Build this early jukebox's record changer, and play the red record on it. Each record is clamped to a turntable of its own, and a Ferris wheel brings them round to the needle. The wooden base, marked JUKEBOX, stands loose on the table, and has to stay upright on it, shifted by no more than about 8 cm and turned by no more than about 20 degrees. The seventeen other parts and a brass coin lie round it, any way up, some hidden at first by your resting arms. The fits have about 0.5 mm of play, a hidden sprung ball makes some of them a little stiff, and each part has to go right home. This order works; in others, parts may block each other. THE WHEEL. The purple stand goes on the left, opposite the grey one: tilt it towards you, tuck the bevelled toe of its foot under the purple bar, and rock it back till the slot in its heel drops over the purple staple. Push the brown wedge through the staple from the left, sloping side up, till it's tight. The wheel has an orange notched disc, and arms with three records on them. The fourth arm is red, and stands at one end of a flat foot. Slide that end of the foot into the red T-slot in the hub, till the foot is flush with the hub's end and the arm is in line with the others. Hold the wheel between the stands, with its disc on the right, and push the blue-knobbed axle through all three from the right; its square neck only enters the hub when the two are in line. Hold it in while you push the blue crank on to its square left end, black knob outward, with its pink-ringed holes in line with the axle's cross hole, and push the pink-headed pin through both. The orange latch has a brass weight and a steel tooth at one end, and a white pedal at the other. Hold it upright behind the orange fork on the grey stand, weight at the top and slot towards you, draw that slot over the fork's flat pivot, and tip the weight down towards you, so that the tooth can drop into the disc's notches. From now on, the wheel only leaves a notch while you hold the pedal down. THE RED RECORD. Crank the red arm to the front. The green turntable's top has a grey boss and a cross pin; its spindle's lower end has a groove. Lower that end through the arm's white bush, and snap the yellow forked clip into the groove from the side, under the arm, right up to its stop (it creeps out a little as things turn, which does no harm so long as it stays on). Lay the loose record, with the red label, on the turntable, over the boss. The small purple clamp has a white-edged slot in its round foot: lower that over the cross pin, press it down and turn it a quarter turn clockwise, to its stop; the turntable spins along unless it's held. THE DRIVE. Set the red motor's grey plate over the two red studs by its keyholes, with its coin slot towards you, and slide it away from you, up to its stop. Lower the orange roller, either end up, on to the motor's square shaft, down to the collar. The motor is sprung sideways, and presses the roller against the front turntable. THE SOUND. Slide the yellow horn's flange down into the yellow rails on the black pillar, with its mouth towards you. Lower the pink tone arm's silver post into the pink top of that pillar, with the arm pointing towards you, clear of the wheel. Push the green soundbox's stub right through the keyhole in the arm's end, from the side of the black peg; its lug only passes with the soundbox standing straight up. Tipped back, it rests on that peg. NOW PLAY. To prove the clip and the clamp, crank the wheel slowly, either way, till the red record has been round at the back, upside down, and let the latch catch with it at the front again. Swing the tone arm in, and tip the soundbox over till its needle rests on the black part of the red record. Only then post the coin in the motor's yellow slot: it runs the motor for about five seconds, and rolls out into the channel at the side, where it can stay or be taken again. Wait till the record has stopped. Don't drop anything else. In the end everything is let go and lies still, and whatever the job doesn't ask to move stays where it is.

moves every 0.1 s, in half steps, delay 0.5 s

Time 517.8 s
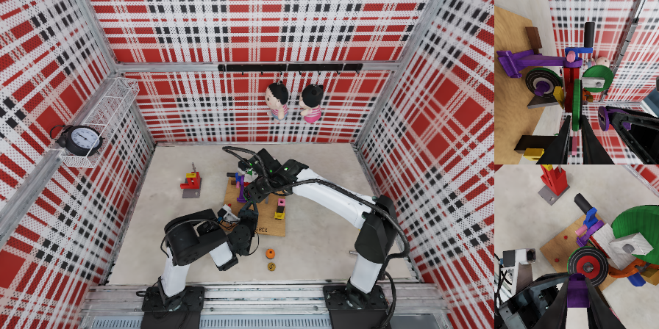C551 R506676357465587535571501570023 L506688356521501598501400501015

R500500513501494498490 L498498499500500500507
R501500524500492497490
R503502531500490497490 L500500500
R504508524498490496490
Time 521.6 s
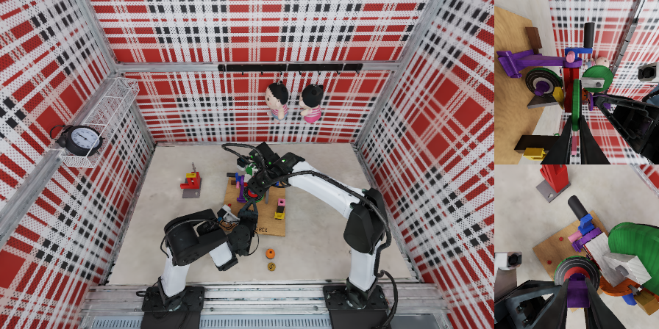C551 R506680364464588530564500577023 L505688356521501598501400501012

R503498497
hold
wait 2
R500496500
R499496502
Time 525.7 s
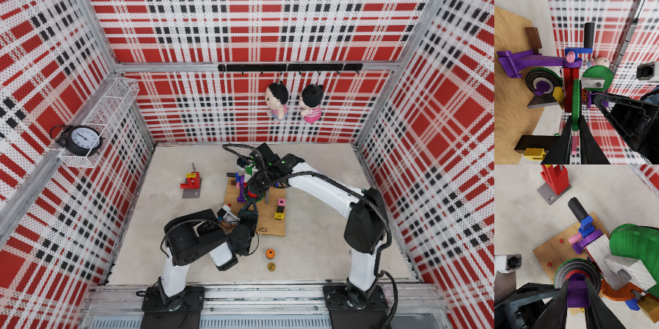C551 R506681365462587531564501577023 L505688356521501598501400501012

R506496492494500495490
R506490492494500495490
R505486494494500495490
R501486498
R497486503
R495488506
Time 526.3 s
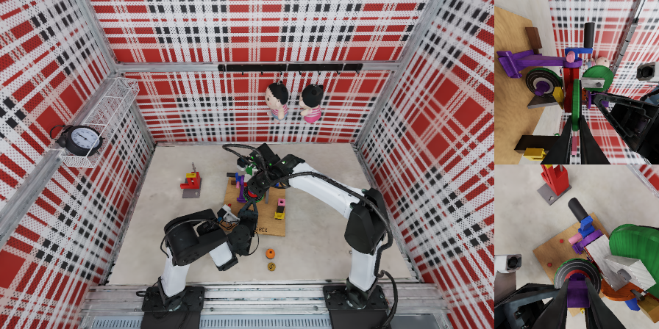C551 R506681365462587531564501577023 L505688356521501598501400501012

R494488508
R494488508
R496492505
R497496503
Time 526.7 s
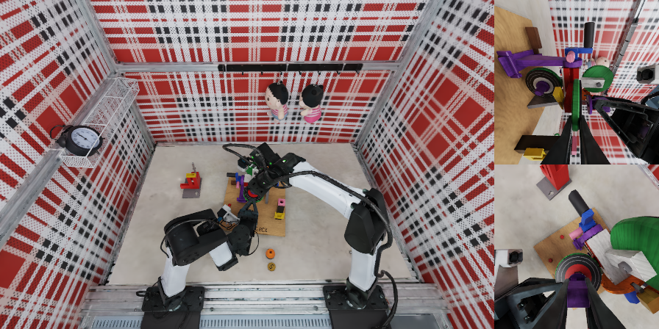C551 R507680363464589528564502577023 L505688356521501598501400501012

hold
hold
hold
hold
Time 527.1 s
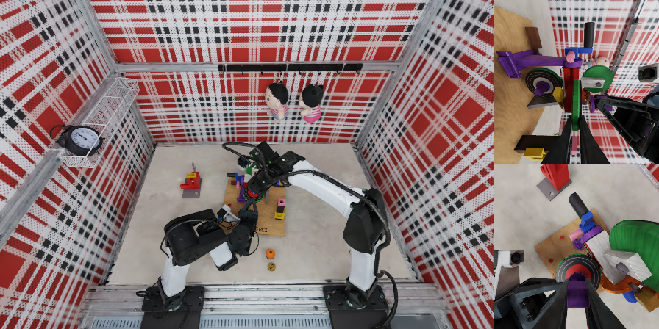C551 R507679364464589528564502577023 L505688356521501598501400501012

hold
R500500500
R500502500
R500504500
R499506502
R500508500
R500506500
R500506500
R500506500
R500508500
R500508500
R501508498
R501504498
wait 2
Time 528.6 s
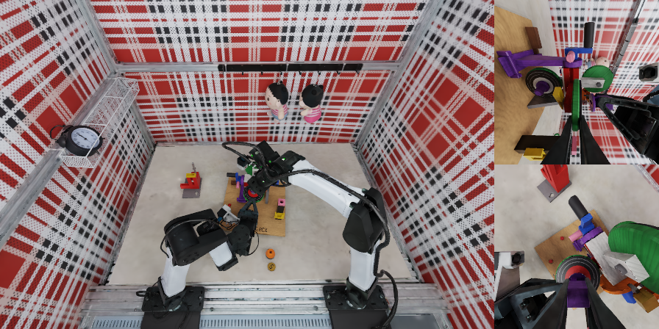C551 R507679364463588529564502577023 L505688356521501598501400501012

hold
R501502498
R501504498
R500506500
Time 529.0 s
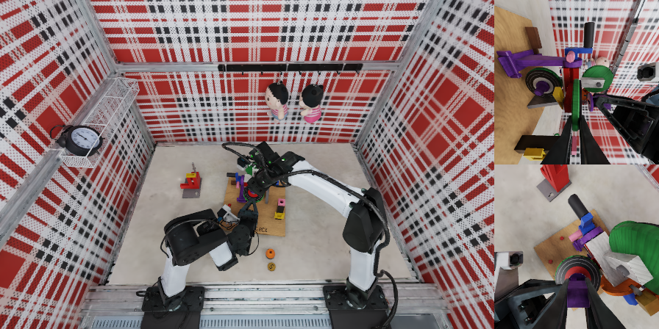C551 R507680364464589529564502577023 L505688356521501598501400501012

R500506500
R499506502
R499508502
R499506502
R499506502
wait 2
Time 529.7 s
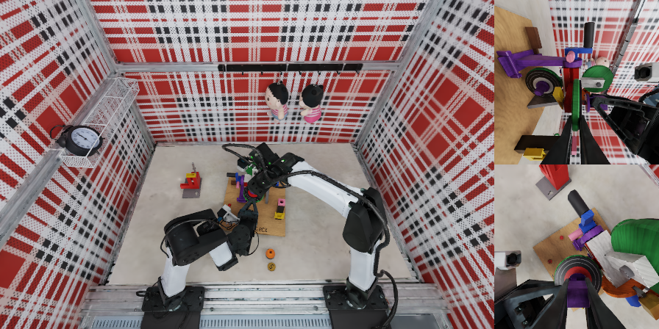C551 R507681364464589528564502577023 L505688356521501598501400501012

hold
hold
hold
L500500500500500500522
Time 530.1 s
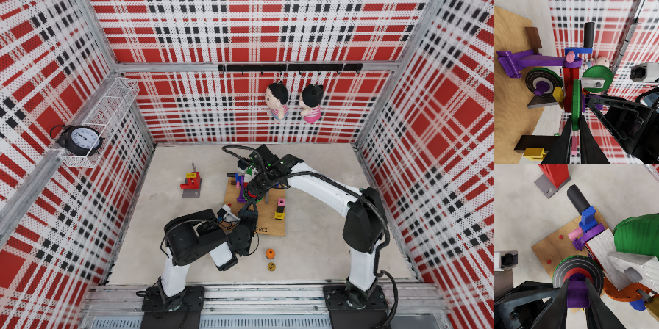C551 R507683364464589528564502577023 L505688356521501598501400501012

L500500500500500500522
L500498500500500500513
hold
hold
hold
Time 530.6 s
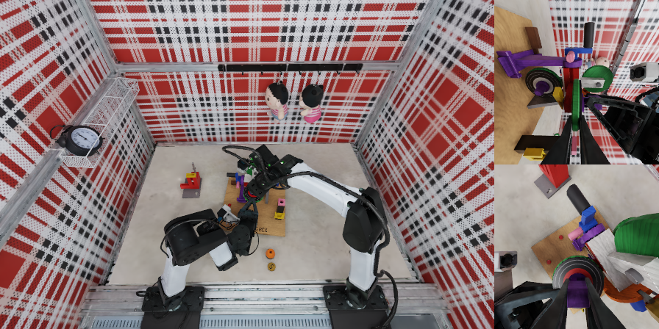C551 R507683364464589528564502577023 L505688356521501598501400501016

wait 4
R500500500502494501490
R500502500502488501490
R498504499503472500490
R498504496503460500490
R498504496501450498490
R498504496501444498490
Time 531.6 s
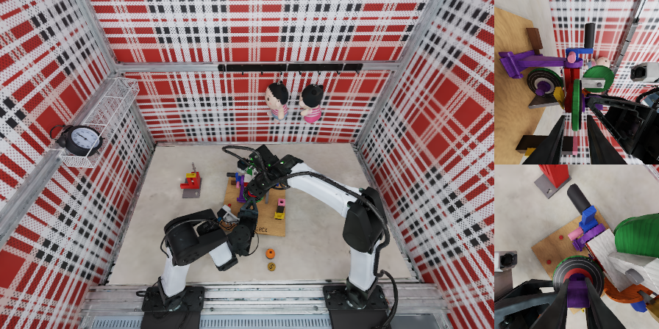C551 R507683364464589528564502577023 L505689356521501598501400501033

R497506495501442496490
R495508493501440496490
R497508495500454497490
R497508495500470497490
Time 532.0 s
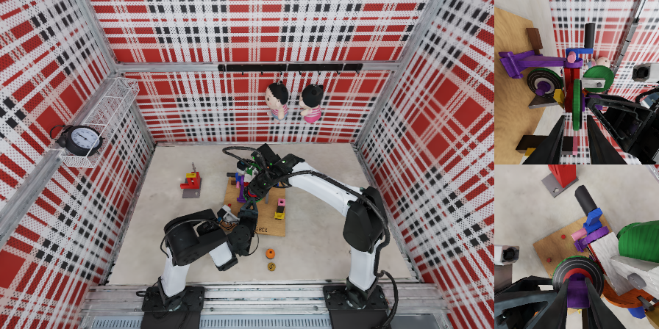C551 R507683364459588524553502585023 L505688356521501598501400501033

R498506496500484497490
R498506496497490497490
R498506496497494497490
R497506497497494497490
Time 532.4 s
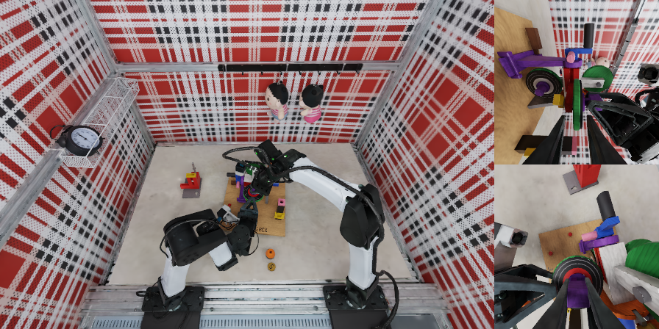C551 R507683364455588514533501595023 L505688356521501598501400501033

R498508499
R498506499
R498504499
R500504500
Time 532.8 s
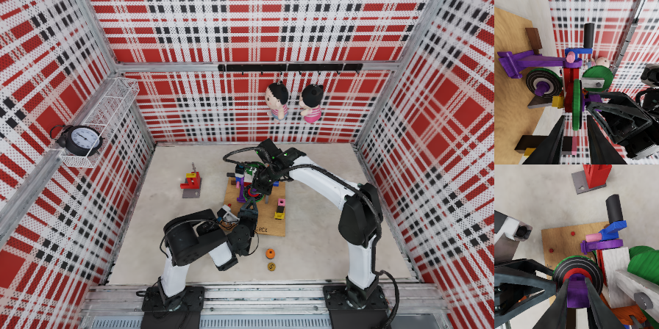C551 R507683364454588512525500597023 L505688356521501598501400501033

hold
hold
hold
L500500500500500500495
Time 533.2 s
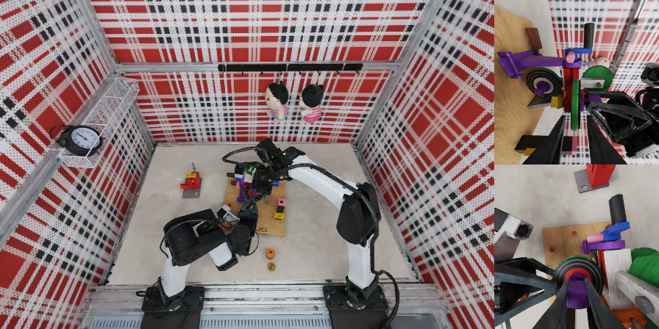C551 R507683364454588510523501597023 L505688356521501598501400501033

L500500500500500500495
L500500500500500500494
L500500500500500500494
L500500500500500500494
L500500500500500500494
L501500498500500500494
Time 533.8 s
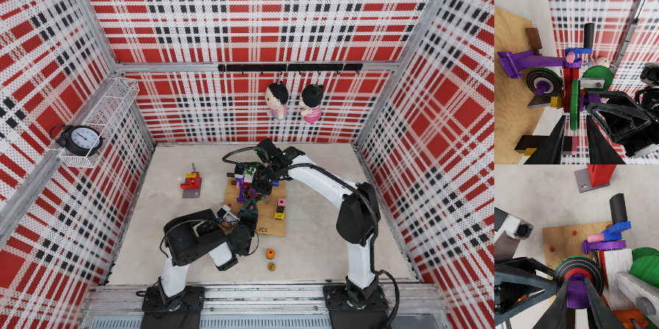C551 R507684364454588510523501597023 L505688356521501598501400501030

L500500500500500500494
L500500500500500500494
L500500500500500500494
L500500500500500500495
